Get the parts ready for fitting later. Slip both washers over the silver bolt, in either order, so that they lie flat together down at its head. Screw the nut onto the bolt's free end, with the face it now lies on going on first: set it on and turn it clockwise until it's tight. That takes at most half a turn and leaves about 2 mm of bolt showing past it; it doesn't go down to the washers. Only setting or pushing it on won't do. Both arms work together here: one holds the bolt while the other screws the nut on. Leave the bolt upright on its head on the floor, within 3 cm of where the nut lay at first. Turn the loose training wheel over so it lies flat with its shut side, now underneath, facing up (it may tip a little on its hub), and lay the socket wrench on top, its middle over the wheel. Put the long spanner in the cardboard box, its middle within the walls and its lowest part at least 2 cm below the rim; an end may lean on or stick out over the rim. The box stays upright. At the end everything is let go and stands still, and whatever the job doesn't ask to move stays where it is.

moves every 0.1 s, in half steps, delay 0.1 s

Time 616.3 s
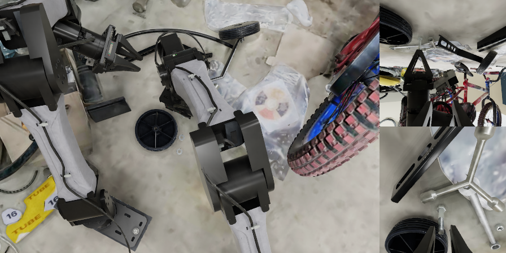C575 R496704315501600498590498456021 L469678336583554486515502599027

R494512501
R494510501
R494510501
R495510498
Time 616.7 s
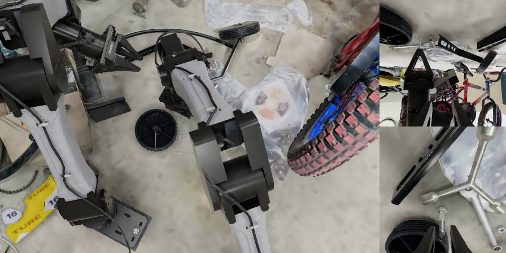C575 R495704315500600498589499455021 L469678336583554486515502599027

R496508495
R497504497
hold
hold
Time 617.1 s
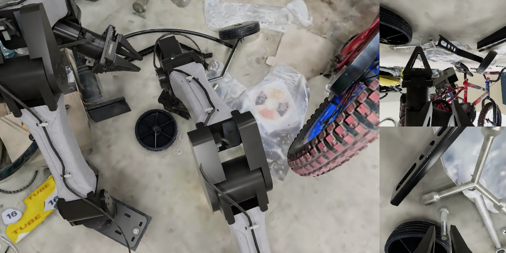C575 R495706315500600499589499455021 L469678336583554486515502599027

hold
R502500499498500501479
R502500499498500501479
R502500499500500500493
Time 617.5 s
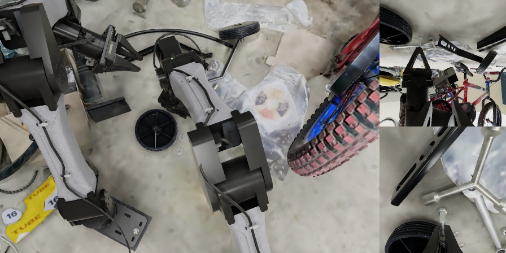C575 R494706315500600499589500455007 L469678336583554486515502599027

R502500499499500498494
R504500498499500498494
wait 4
R502476499
R502452499
R496424506500500504494
R489398516502500510494
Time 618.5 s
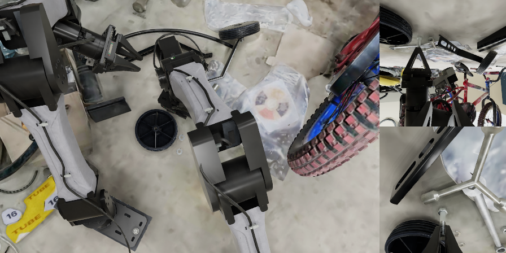C575 R495706314500600498589499455007 L469678336583554486516502599027

R484386523505500515494
R473392534508500527494
R463402540509498540494
R458408554510500548494 L502500499
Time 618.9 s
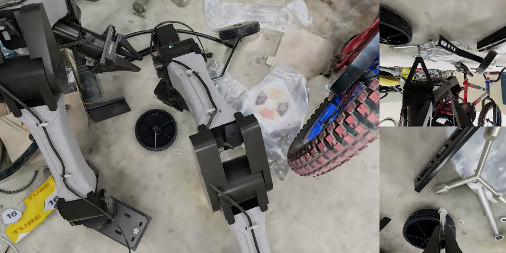C575 R491697317494600498589504455007 L469678336583554486516502599027

R457414561513498553494
R456426559512498552494
R457446545509496546494 L502502499
R458460538507494541494
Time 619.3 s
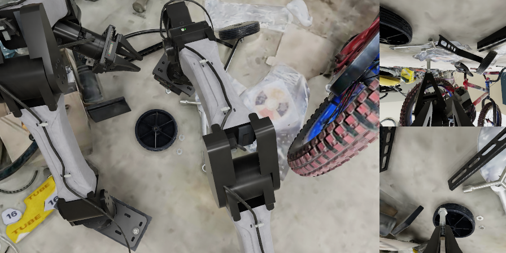C575 R486687326472596504585526453007 L469678336583554486516502599027

R467472530505494531494
R473472532508496527494
R479468531509496525494
R481466532511496524494
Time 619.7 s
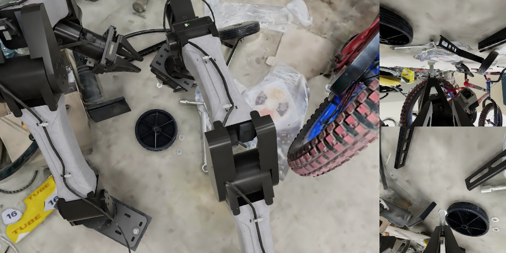C575 R482686328461592503581536454007 L470678335583554485516502599027

R480468535511498524494
R482470534511498524494
R482470534510498522494 L500500500
R480468535512498523494
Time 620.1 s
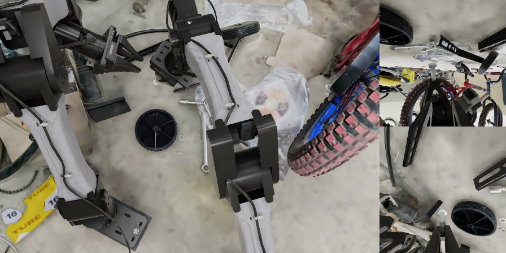C575 R480685330455589502578541453007 L470678335583554485516502599027

R486468532513498518494
R490470526511498515494
R492472527512498512494
R494474527512498512494 L499498503
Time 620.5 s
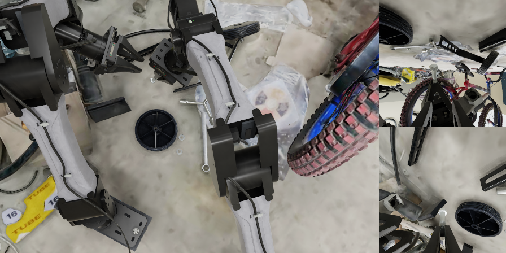C575 R479684331451587502577544454007 L470679335583554485516502599027

R494474527511498510494
R496474526511498510494
R495478524510498509494
R498486514509498505494
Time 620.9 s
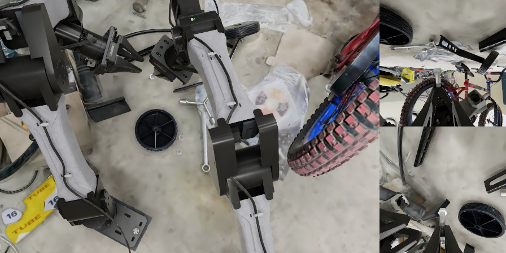C575 R479683333448586504575548454007 L470679335583554485516502599027

R496492506505498502494
R497496503
hold
hold
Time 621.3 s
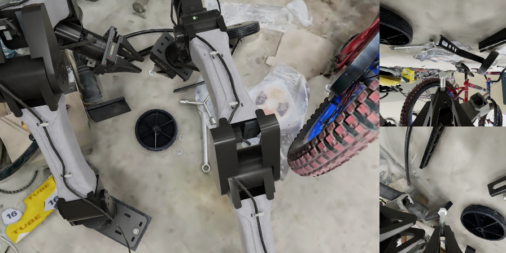C575 R478682334447585506575550456007 L470679335583554485516502599027

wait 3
L511506500
L525514498
L523512498
L526512499
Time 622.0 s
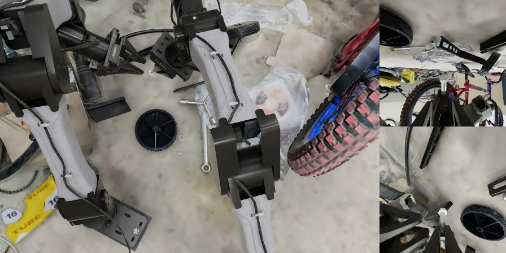C575 R478682334447584506575550456007 L472681334583554485516502599027

L524506505
L528504503
L524500505
L523494507
